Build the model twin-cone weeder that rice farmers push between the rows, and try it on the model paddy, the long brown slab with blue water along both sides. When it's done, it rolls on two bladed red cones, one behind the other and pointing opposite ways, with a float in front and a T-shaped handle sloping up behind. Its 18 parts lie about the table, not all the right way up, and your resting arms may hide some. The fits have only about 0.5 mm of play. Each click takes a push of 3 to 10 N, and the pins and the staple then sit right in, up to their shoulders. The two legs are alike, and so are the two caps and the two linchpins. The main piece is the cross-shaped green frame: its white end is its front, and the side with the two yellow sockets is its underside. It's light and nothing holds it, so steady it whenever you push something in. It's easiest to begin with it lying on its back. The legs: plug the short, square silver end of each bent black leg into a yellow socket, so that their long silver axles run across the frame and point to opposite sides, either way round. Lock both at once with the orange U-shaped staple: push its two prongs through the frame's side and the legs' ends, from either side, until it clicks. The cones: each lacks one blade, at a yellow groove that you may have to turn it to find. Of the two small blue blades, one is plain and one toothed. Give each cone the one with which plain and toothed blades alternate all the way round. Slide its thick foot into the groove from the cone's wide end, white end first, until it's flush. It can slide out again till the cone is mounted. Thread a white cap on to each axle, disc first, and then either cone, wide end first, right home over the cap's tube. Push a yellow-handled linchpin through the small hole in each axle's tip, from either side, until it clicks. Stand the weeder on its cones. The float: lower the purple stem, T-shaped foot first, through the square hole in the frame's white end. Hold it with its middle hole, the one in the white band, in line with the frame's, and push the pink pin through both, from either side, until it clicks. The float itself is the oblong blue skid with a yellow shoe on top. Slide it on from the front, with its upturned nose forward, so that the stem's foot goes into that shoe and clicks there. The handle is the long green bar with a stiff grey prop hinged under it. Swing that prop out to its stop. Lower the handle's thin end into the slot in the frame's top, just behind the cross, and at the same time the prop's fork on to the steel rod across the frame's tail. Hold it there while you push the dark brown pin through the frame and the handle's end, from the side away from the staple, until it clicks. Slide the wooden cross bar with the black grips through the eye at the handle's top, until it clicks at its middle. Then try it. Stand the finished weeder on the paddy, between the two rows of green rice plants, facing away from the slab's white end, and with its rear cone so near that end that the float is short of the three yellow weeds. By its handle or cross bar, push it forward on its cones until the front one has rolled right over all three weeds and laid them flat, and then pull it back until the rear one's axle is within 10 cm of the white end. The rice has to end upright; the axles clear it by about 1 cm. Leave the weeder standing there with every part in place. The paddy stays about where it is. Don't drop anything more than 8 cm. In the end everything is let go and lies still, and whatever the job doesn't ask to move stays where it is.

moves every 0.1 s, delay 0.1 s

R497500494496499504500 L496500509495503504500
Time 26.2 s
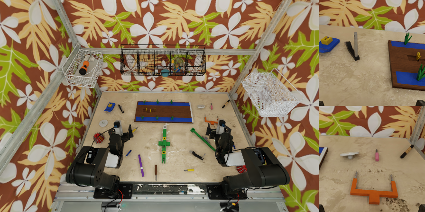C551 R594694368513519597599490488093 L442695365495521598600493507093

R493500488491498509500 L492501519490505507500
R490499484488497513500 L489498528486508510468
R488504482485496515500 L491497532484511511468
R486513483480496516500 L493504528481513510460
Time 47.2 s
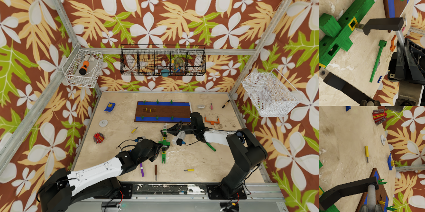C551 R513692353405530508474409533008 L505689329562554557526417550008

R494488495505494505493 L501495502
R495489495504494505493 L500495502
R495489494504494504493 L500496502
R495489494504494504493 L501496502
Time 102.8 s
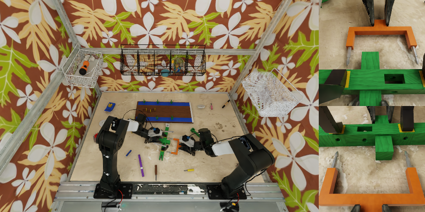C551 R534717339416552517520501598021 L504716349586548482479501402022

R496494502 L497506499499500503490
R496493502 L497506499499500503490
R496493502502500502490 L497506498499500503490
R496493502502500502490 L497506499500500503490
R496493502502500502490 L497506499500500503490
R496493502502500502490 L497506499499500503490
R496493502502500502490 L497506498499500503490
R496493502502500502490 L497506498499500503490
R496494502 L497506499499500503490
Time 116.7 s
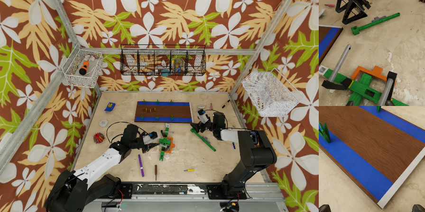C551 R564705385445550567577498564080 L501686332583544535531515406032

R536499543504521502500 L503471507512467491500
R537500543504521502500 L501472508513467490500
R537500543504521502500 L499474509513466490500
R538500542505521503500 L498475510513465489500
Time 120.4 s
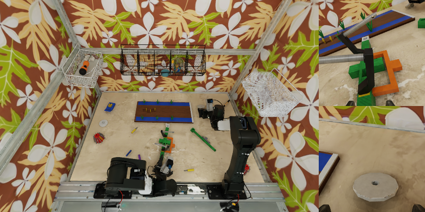C551 R585709414479542588597500522080 L510706320518515597593531478032

R502499501 L502489501501498495500
L502489501501498495500
L503489501501498494500
L503489501501498494500
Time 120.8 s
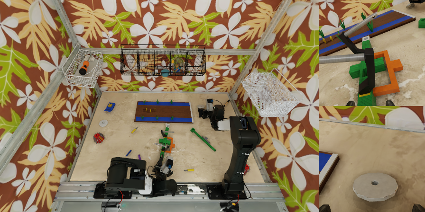C551 R586709414480542588597500522080 L510706320518515597592531478032

L503489501501498494500
L503488501501498494500
L503488501501498494500
L503489501501498494500
L503490501501498495500
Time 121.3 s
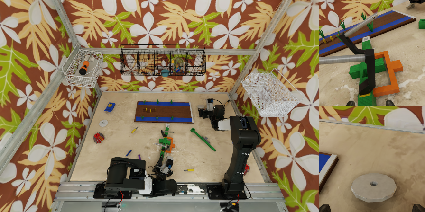C551 R586709414480542589598500522080 L510705320518515597593531478032

L503490501501498495500
L503490501501498495500
L502490501501498495500
L502491501501498495500
L502492501501499496500
L501494501501499496500
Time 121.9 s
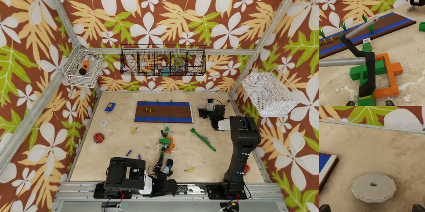C551 R586709414480542589598500522080 L510704320517514597593529479032

L501494500501499497500
L500495500
L500496500
L500497500
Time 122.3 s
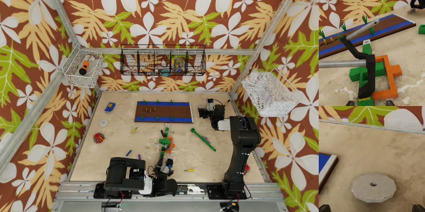C551 R586709414480542589598500522080 L510704320517513598594527480032

R499505507 L500497500
R498510514500499500500 L500497500
R497515519 L500497500
R496516517500498500500 L500497500
R495512512 L501497500
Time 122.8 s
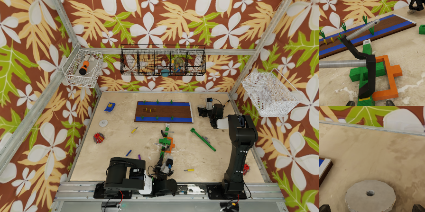C551 R586712420480541589597500522080 L510704320517513598594527480032

R495508509 L501497500
R494505508 L501497500
R493505508 L501497500
R493505505 L501497500
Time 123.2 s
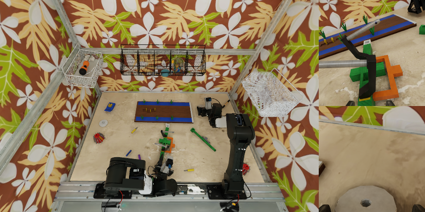C551 R586714423480541589597499522080 L510704320517513598594527480032

R494506504 L501497500
R494507504 L501497500
R494508506 L501497500
R494507504 L501498500
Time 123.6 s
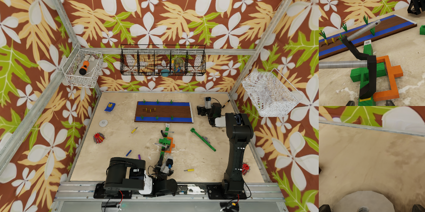C551 R586716425480540589597499522080 L510703320517513598594528480032

R494505502
R494503500
R494503499
R494504499
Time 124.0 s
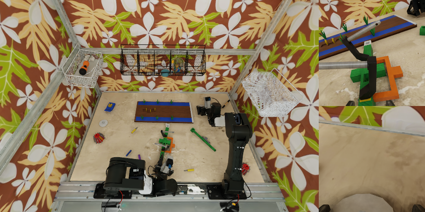C551 R586716426480540589597499522080 L510703320517513598594527480032

R494504499
R494504499
R494504499
R494504499
R494503499
R494502499
R496501499
R498500499
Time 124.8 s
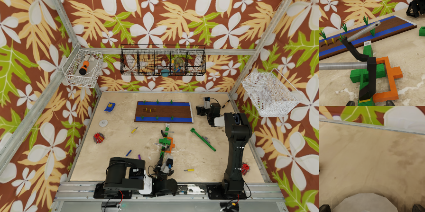C551 R585717426479541589597499523080 L510703320517513598594527480032

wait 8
R499501499499499500495
R499501499499499500495
R499501499499499500494
R499501499499500501494
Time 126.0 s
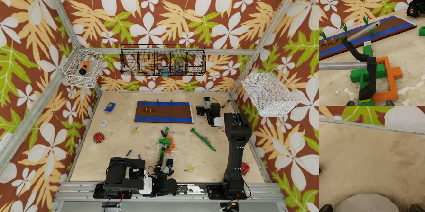C551 R585717426479541589597499523075 L510703320517513598594527480032

R499501499499500501494
R500501499499500500494
R500500500499499500494
R500500500499499500494
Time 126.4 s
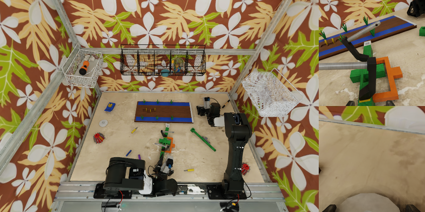C551 R585717426479541589597499523065 L510703320517513598594527480032

R500500500499500500494
R499499500500500501494
R500498500500500501494
R500498500500499500494
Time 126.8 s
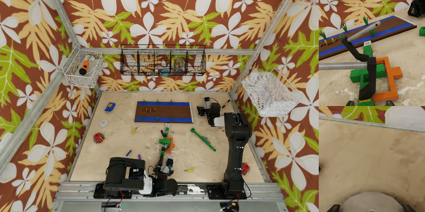C551 R585717425479542588597500523060 L510703320517513598594527480032

R499498500500499500495
R500498500500499500495
R500498500500500501507
hold
hold
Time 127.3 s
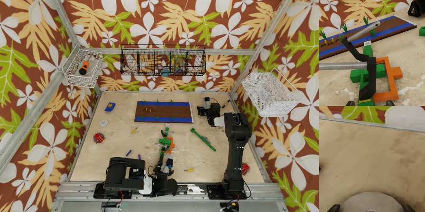C551 R585717425479542588597500523060 L510703320517513598594527480032

R499498500
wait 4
R500487500 L502501508
R500475500 L504502516
R493471491497498497500 L505504523500499500500
R487467483495496495500 L506508526
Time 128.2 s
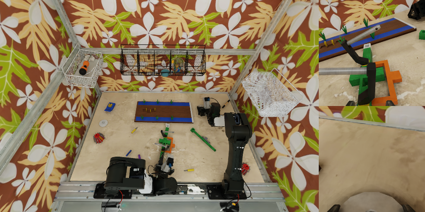C551 R585716424479544587597500523060 L511702323515512598595526482032

R479469473494494491500 L508507522
R476479464490493487500 L509506518
R476492458487492484500 L507505515
R478498456486492483500 L506507514
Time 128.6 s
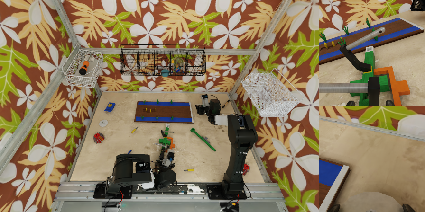C551 R576706417476551583595494531060 L512703329514512598595526483032

R480500455486492481500 L504507510
R481499454486492480500 L504507506
R481498454487491479500 L503507503
R482497453487490479500 L502507502
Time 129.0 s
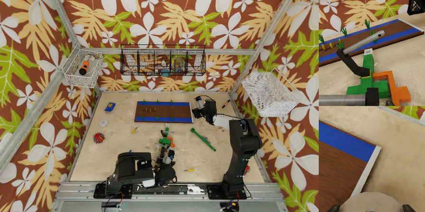C551 R567704405477564574589484542060 L513703331515512598595526482032

R483498453487490478500 L501507502
R485499453487489477500 L501508502
R485498453488489477500 L501507502499501501495
R485494455489488476500 L501507502499501501495
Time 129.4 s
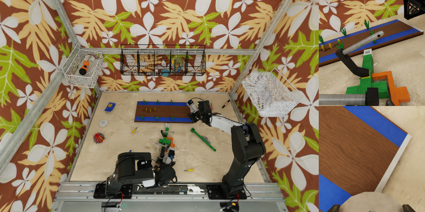C551 R558703392481576563579473556060 L513703331515512598595526482031

R486490458491488476500 L501507502499501501494
R486486461493487476500 L501508502499501501494
R489486464494488478500 L501508502499501501494
R492487466495489479500 L500507502499501501494
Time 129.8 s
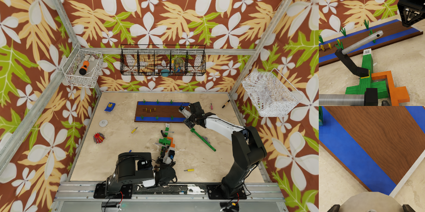C551 R549702380489584553563464569060 L513703331516512598595526482022

R494488468495490480500 L500505502499501501494
R494487469496490480500 L500505502499501501494
R493486470497489480500 L499505502499500501494
R493485470497489480500 L499505502499500501494
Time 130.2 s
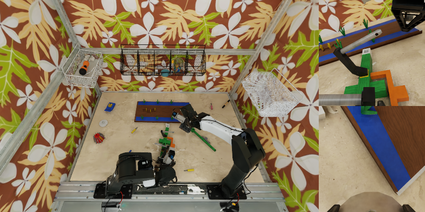C551 R543700371498588548547458578060 L513703331516512598595526481013

R494485470497488480500 L499505502499500501495
R494485470498488479500 L499505502499500501495
R495488470498488479500 L499505502500500501495
R496490470497488479500 L499506502500500501495
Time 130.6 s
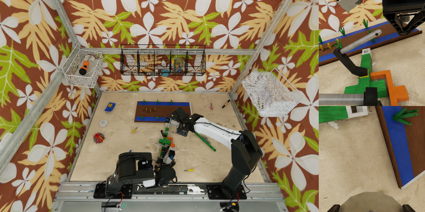C551 R536697362505588547528454584060 L513703331516512598595526481010

R502493479498492483500 L499506502499500501507
R503495483498493483500 L499506502
R504499485498494484500 L499506502
R502500485498493484500 L499506502
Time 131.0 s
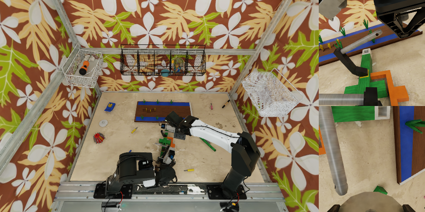C551 R533694355511587547513452586060 L513703331516511598595525482011

R503500487498494486500 L499506502
R503501493498496489500 L499506501
R503502497499498491500 L499506501
R501503499499499493500 L498506500
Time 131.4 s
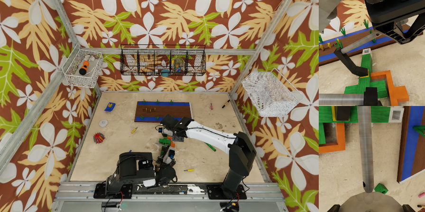C551 R531694353514587547507452587060 L513703332515512598595525482011

R500503499499500493500 L498506500
R499503500499500494500 L498506500
R500503500499500495500 L498506500
R503502499499501495500 L498506500
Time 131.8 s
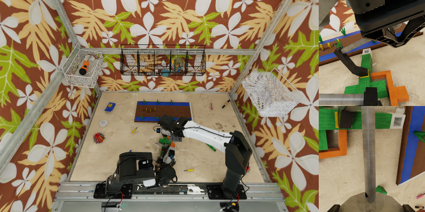C551 R528694353515587547505452588060 L513703332515512598595524482011

R505501499500501495500 L498506500
R506501499500501495500 L498506500
R507502498500501496500 L498506500
R507502499500501496500 L498506500
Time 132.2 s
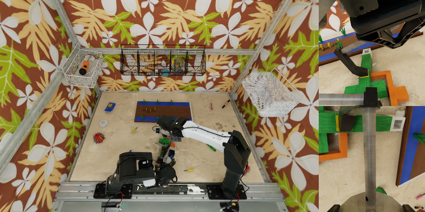C551 R528694353515587547505452588060 L513703332515512598595524482011

R507502499499501496500 L498506500
R507502499499501496500 L498506500
R507502499500501496500 L498506500
R507502499499501496500 L498506500
R507502499499501496500 L498506500
R507502499500501496500 L498506500
R507502499499501496500 L498506500
R507502499499501496500 L498506500
R507502499499501496500 L498506500
R507502499499501496500 L498506500
R507502499499501496500 L498506500
R506502499500501496500 L498506500500501503500
R505501500500501497500 L498506500500501503500
R503500500 L498506500500501503500
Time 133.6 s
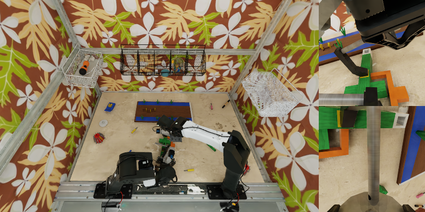C551 R529695353518587546504453588060 L513703332515511598596524482011

R502499500 L498506500499501503500
L498506500499501504500
L498506500499501504500
L498506500499501504500
